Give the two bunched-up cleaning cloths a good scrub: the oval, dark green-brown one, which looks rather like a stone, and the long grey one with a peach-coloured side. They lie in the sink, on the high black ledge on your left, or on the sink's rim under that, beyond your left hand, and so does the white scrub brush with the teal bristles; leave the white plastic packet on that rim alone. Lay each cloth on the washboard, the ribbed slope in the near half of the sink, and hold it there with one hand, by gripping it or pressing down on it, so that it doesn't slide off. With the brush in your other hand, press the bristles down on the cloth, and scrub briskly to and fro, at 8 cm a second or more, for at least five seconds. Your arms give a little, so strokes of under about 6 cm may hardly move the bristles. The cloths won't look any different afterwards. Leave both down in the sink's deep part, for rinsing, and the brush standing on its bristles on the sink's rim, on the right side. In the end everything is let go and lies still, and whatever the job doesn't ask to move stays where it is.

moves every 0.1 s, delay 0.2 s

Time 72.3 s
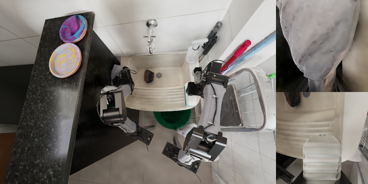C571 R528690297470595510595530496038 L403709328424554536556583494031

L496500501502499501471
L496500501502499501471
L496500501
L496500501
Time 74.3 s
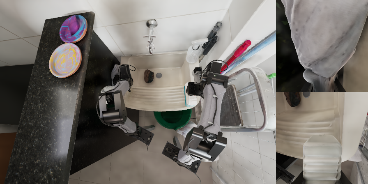C571 R528690297470595510595530496038 L403708328427563528565576497030

L527503511504506486490
L527503510505506487490
L527503510505506487490
L527503511505507487490
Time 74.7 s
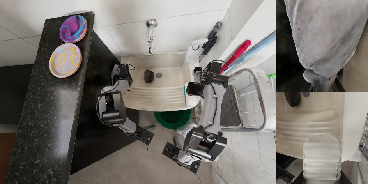C571 R528690297470595510595530496038 L403708328429564527566575498030

L527503511505507487490
L526503510504507488490
L527503510504507488490
L527503511504507488490
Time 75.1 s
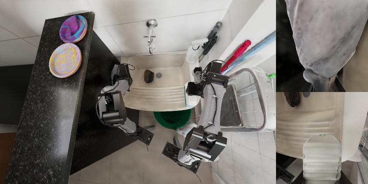C571 R528690297470595510595530496038 L403708328429565527567574498030

L522499511504507489490
L517496511504507490490
L514486513504507490490
L511477515504507491490
L515470517504507492490
L520464520506507492490
L521461521507506494490
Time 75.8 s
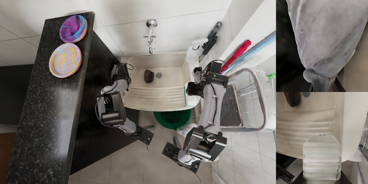C571 R528690297470595510595530496038 L403707328432568526570571496030

L523458522509506494490
L520465522511505495490
L516479516508503495490
L514489512506502496490
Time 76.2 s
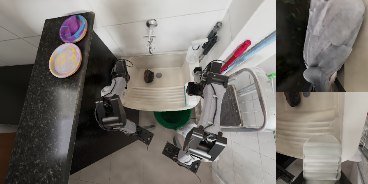C571 R528690297470595510595530496038 L405698330435571528572569494030

L513489514507502496490
L512488517509503496490
L511488517510503497490
L511488518510503497490
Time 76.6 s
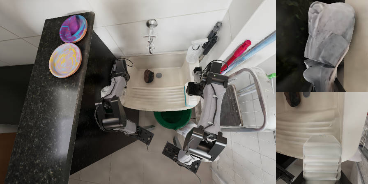C571 R528690297470595510595530496038 L406699329436572526573568492030

L511488518510503497490
L510488517510502497490
L507489515509501498490
L504490512507501499490
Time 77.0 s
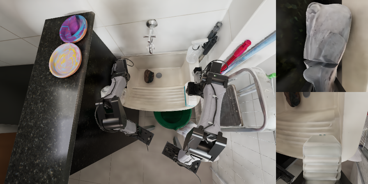C571 R528690297470595510595530496038 L408698330438573529574567492030

L501494507504500499490
L500498502
hold
hold
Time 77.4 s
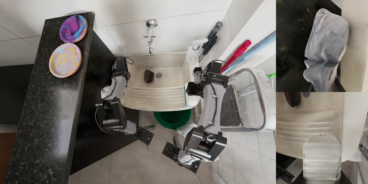C571 R528690297470595510595530496038 L409696334439572534575566496030

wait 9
L504492499500502497490
L510484499499504494490
L522471498499507488490
L531463497499510483490
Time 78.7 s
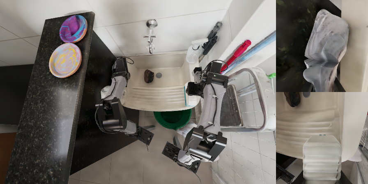C571 R528690297470595510595530496038 L410694334440572535576565496029

L544473489497519480490
L554488481495528479490
L564506473493537479490
L569519468491542479490
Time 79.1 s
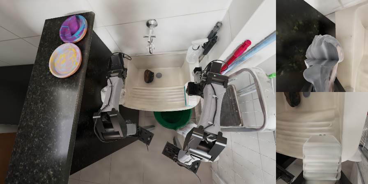C571 R528690297470595510595530496038 L418679335457577547584553490029

L572527465491545480490
L574526467492547480490
L576523468494548479490
L578521468496548478490
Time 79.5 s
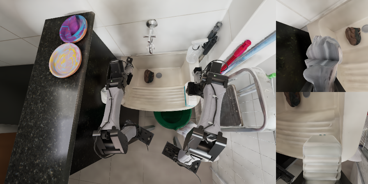C571 R528690297470595510595530496038 L434680327486583554584539463029

L580522466491546477490
L581522464486545477490
L582523463482544477490
L582526460478543477490
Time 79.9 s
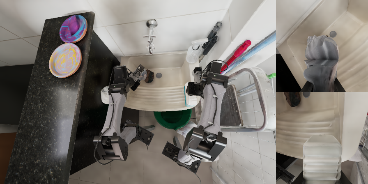C571 R528690297470595510595530496038 L457683320528583548565521427029

L581523460477541476490
L580518459477540476490
L577517459477539475490
L574516458476539475490
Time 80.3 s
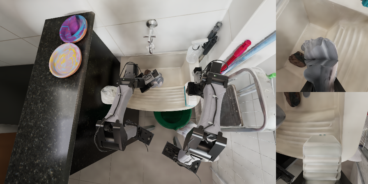C571 R528690297470595510595530496038 L477690313552583519537498407029

L555523461478532477490
L537528464481524479490
R491500505498500499490 L509535470485514482490
R482501510495500498490 L492541475488508483490
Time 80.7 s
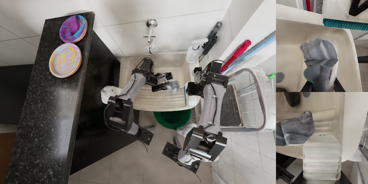C571 R528690297470595510595530496038 L497698306567573485501479402029

R468501519492501496490 L479544478490504485490
R455503528489501494490 L470545481491501485490
R457509527487502494490 L473535483493501486490
R464513520485504494490 L479527481494501487490
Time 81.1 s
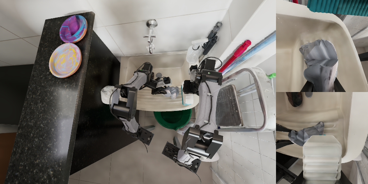C571 R521688300472596507596528497038 L494710303572565475492472404029

R478513510486506494490 L486519479494502488490
R487511506488506494490 L489516477492502490490
R494510502490505495490 L492515473490501492490
R496510502492504496490 L494514472488501494490
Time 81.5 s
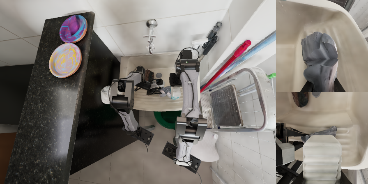C571 R507689308476597499597524496038 L487717305577560478490477403029

R499511500494503497490 L495514471487501497490
R499512500495502498490 L496514470486501498490
R501512500496501498490 L496514470486501499490
R502512501496501498490 L496514470486501499490
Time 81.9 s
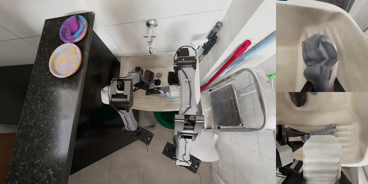C571 R506688308478597496597522492038 L486717306580556479489481403029

R501512501496501498490 L496514470485501499490
R502512501496501498490 L496514470485501499490
R501510502497500498490 L496514471486501500490
R501506501 L496514471487502502490
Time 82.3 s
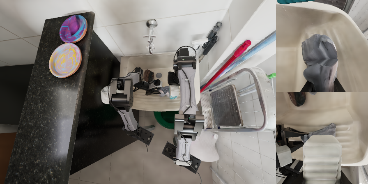C571 R506690308479597494597521490038 L486717305582554479489480403029

R500501501 L496514472487502503490
L496514472487502503490
L496514472487502503490
L496514472487502503490
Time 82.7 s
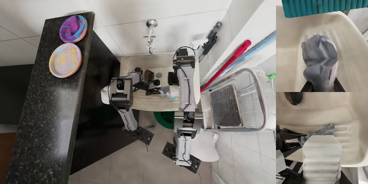C571 R506692308480598492598519490038 L486717305582553479488480403029

L496514472487502503490
L496514472487502503490
L496513473487502503490
L495513474487502504490
